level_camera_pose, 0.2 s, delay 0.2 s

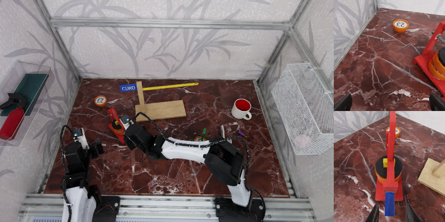R -167 802 437, -55 53 65, 75 -3 66, 35. L -353 821 393, -21 49 85, 97 0 24, 96. Camera 945, 1 82 57, 100 -1 0
R458701359445553565575497566035 L412705348479549585597500524096

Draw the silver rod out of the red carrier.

R460699356445553564576500565036
